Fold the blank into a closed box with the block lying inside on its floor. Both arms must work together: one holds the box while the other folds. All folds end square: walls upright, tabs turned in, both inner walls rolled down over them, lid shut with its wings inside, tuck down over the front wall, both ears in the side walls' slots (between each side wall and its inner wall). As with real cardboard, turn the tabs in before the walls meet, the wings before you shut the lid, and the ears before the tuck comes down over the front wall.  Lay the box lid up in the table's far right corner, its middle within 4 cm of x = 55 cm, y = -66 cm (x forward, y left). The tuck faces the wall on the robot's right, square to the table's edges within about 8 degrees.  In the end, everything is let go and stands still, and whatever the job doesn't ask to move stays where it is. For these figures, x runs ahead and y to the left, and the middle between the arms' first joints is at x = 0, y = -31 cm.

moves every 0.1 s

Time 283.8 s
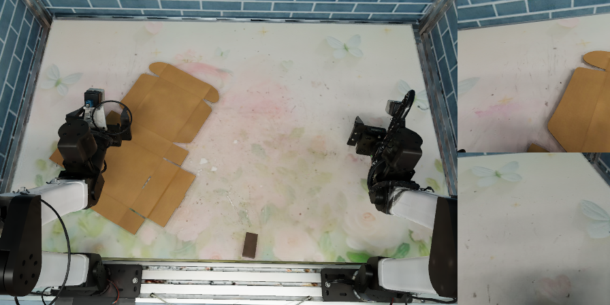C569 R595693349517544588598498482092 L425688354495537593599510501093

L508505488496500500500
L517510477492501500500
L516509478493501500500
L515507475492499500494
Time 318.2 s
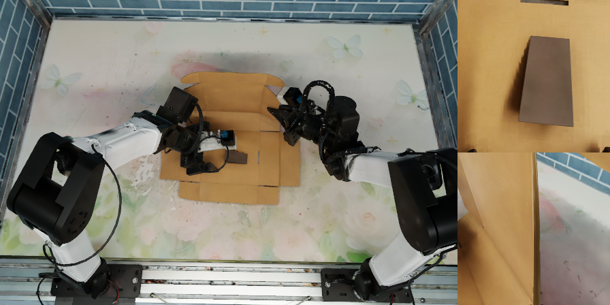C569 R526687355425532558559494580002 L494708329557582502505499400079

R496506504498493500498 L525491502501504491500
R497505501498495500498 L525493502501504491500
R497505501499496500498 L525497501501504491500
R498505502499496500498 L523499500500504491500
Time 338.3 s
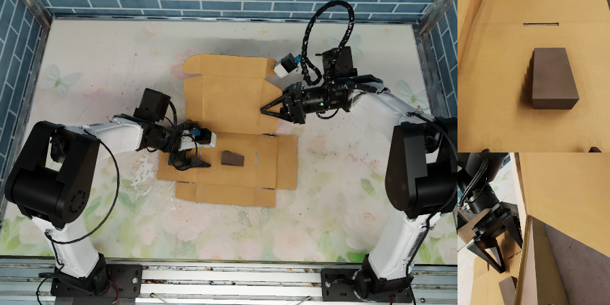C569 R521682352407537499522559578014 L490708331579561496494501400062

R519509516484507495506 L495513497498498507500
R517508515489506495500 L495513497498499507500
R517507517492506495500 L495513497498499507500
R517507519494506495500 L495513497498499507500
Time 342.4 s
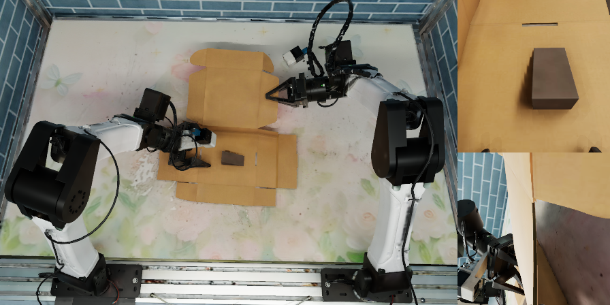C569 R525690365404527498526594524002 L490708331579561496494501400062

R503500508497500502498 L494513497498499507500
R503499509499500502498 L495513497498499507500
R502499511499500502498 L495513497498499507500
R502498512499500502498 L494513497498499507500
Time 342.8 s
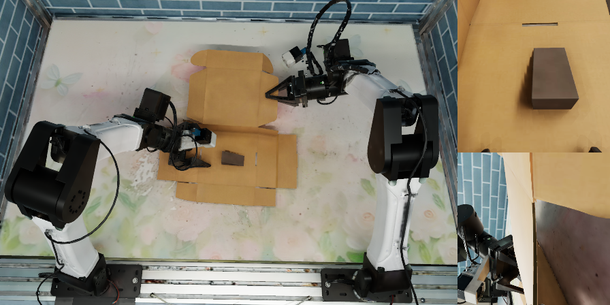C569 R525692366404527496526595517002 L490708331579561496494501400062

R501498513500500502498 L494513497498498507500
R501496512503500502498 L494513497498498507500
R501495509505500502498 L495513497498499507500
R501494508506500502498 L494513497498499507500
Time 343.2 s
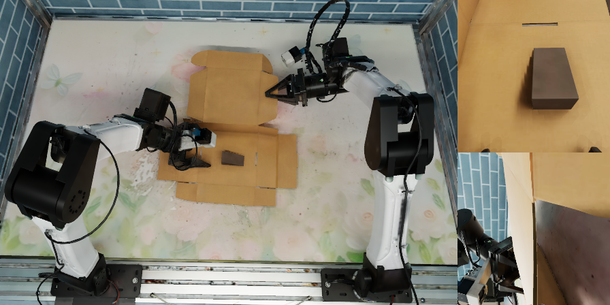C569 R525693367404527495527596512002 L490708331579561496494501400062

R501494508507500502498 L494513497498499507500
R501494508507500502498 L495513497498499507500
R501494508507500502498 L495513497498499507500
R501494508507500502498 L494513497498498507500
R501494507506500502498 L494513497498498507500
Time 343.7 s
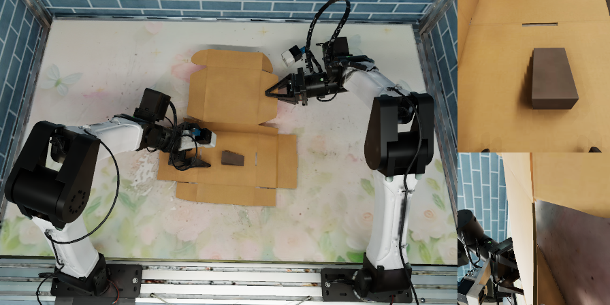C569 R525692368404527496526595514002 L490708331579561496494501400062

R501495506506500502498 L495513497498499507500
R501496503504500502498 L495513497498499507500
R501497502 L495513497498499507500
R501498500 L495513497498499507500
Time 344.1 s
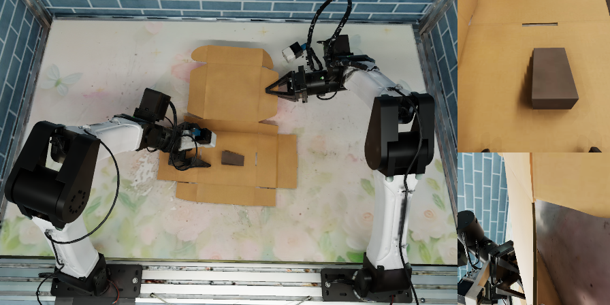C569 R525691369404526497526595518002 L490708331579561496494501400062

R501498499 L494513497498499507500
R501499498 L495513497498499507500
R500499498 L495513497498499507500
R500499498 L495513497498499507500
R500499498 L494513497498499507500
R500499498 L494513497498499507500
R500499498 L495513497498499507500
R500499498 L495513497498499507500
R500499498 L495513497498499507500
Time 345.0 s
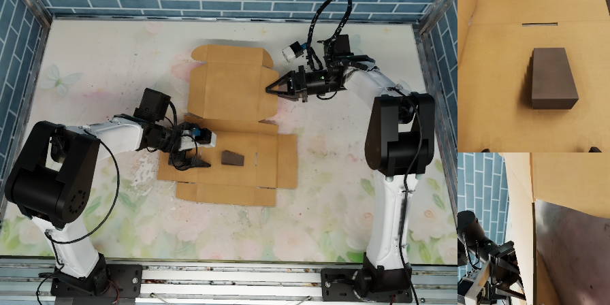C569 R525691370403526497525595519002 L490708331579561496494501400062

R500496499503500500498 L495513497498499507500
R500494499507500500498 L494513497498499507500
R499488498514500499498 L494513497498498507500
R499484498520501497498 L495513497498499507500
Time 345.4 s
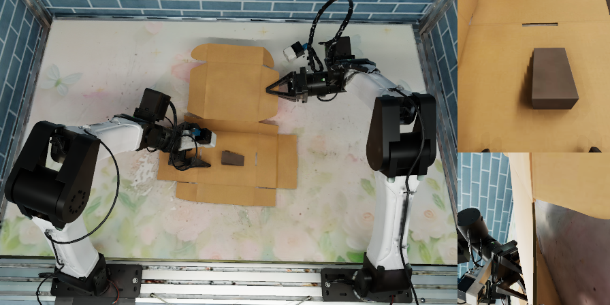C569 R525691369403523498522595523002 L490708331579561496494501400062

R498481495525501495498 L494513497498499507500
R498479493528502494498 L494513497498498507500
R497477493529502494498 L494513497498498507500
R495477494530502495498 L494513497498498507500
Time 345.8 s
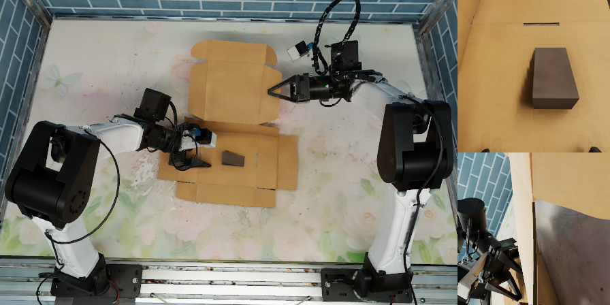C569 R526686365403524505523586545002 L490707331579561496494501400062

R494481496525501495498 L494513497498498507500
R495486496519501496498 L494513497498498507500
R496490496514501496498 L494513497498498507500
R496491495512501496498 L494513497498498507500
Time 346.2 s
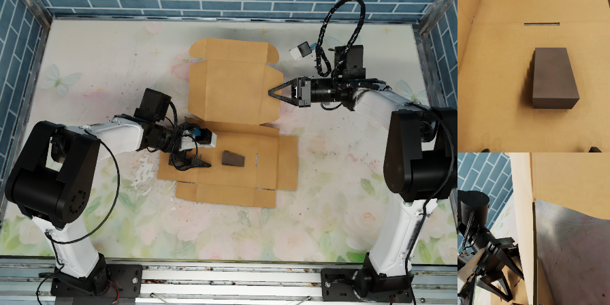C569 R526683363403523508524578558002 L490707331579561496494501400062

R496493494511502496498 L494513497498498507500
R496495494509502496498 L493513497498498507500
R496496497506502496498 L494513497498498507500
R496497500504502496498 L493513497498498507500
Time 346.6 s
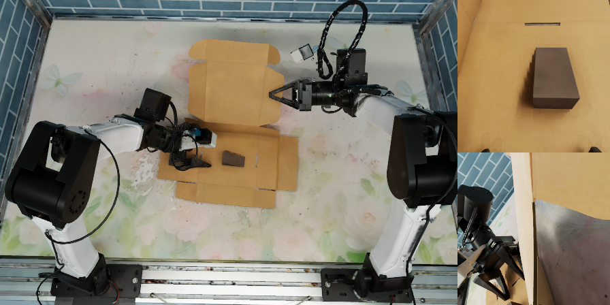C569 R526682361403523510524574563002 L490707331579561495494501400062

R496498501503502496498 L493513497498498507500
R496498501502502496498 L494513497498498507500
R496498501502502496498 L493513497498498507500
R497498501502502496498 L493513497498498507500
R498498502502502496498 L494513497498498507500
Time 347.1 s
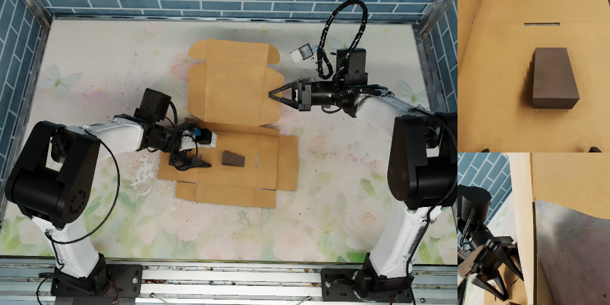C569 R526682361404525511526573563002 L490707331579561496494501400062

R498499501502501497498 L493513497498498507500
L493513497498498507500
L493513497498498507500
L493513497498498507500
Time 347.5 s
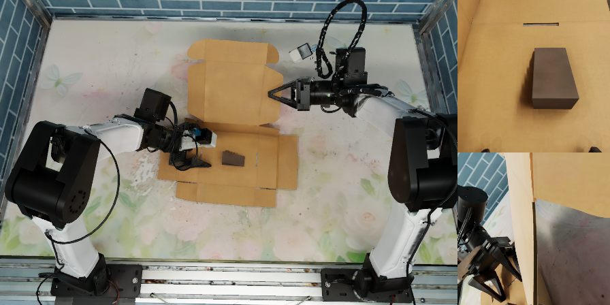C569 R526682361404526512528572563002 L490707331579561496494501400062

L493513497498498507500
L493513497498498507500
L493513497498498507500
R500500501500500500514 L493513497498498507500
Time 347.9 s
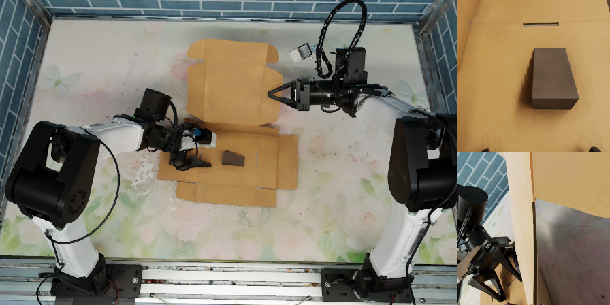C569 R526682361404527512528571564003 L490708331579561496494501400062

R500500501500500500510 L493513497498498507500
R500496501503501500507 L493513497498498507500
R501491500506501499500 L493513497498498507500
R501485497513502498500 L493513497498498507500
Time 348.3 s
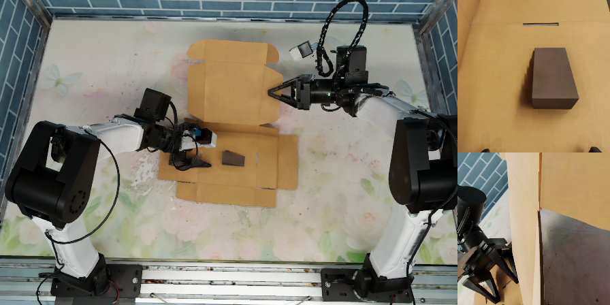C569 R526680362405527515530567568012 L490708331579561496494501400062

R502482494518503497500 L493513497498498507500
R501483488521502498500 L493513497498498507500
R499483487523501499500 L493513497498498507500
R497483485524500499500 L493513497498498507500
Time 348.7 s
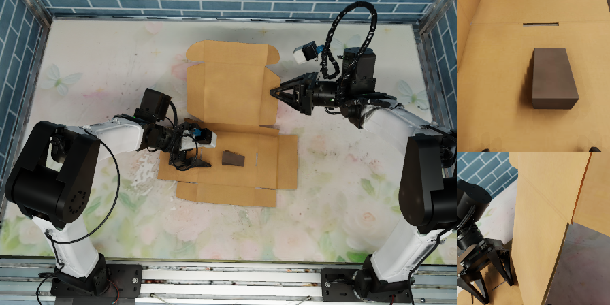C569 R527675359406528522534552578012 L490708331579561496494501400062

R497481485526500500500 L493513497498498507500
R497481484527499500500 L493513497498498507500
R497481484527499501500 L493513497498498507500
R497483484527499501500 L493513497498498507500
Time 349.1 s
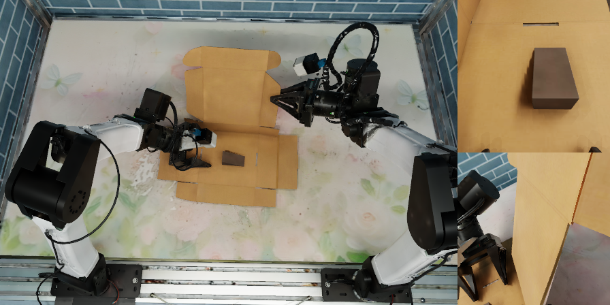C569 R526672353407525529535530588012 L490708331579561496494501400062

R497485484526499501500 L493513497498498507500
R497486488522498502500 L493513497498498507500
R497487490519498502500 L493513497498498507500
R497488491516498502500 L493513497498498507500
